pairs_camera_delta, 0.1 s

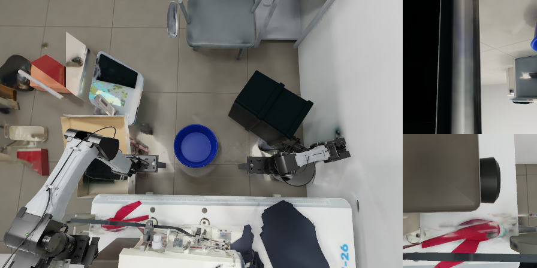R -360 354 624, -3 61 79, -100 -4 -1, 92. L 526 38 1359, -58 -46 67, -69 71 -11, 51. Camera 1705, 0 -16 -99

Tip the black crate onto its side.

R: position x=+0 y=+0 z=+0 | L: position x=+1 y=-5 z=-5 rotation rx=+1.1 ry=+0.0 rz=-0.1 grip=+9
